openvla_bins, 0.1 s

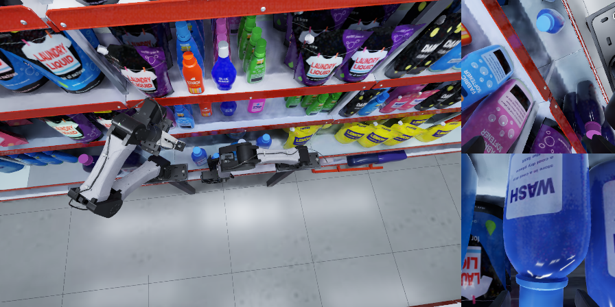R -84 14 1190, -20 -59 78, -96 26 -6, 57. L -264 -66 821, 4 1 100, -41 91 1, 92. Camera 1288, 0 -29 -96

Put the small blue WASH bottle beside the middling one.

128 128 129 128 128 128 156 128 128 128 128 128 128 255
